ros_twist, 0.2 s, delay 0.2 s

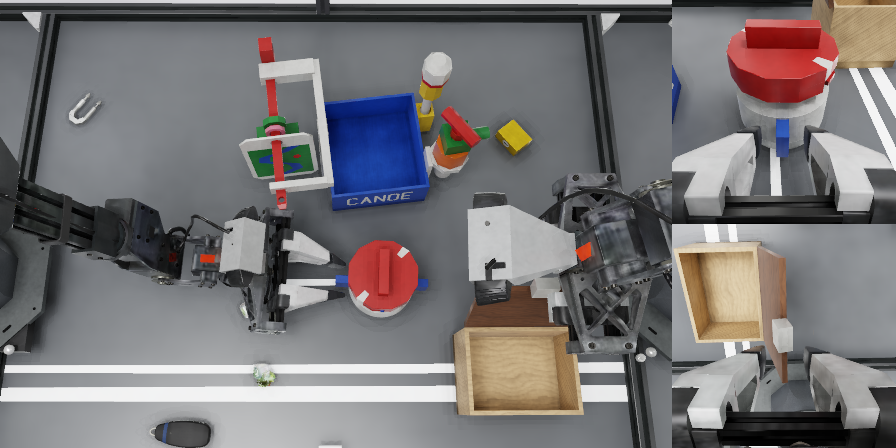R -39 -226 227, 3 0 -100, 100 -1 3, 30. L -2 -8 51, -4 -94 -33, -100 4 0, 32. Camera -158 -16 821, 29 1 -96, 0 -100 -1

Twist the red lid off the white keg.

right_twist: {linear: {x: 0.000, y: 0.000, z: 0.000}, angular: {x: 0.00, y: 0.00, z: 0.00}}
right_gripper: {position: 0.029}
left_twist: {linear: {x: 0.000, y: 0.001, z: 0.002}, angular: {x: -0.02, y: -0.01, z: 0.01}}
left_gripper: {position: 0.000}
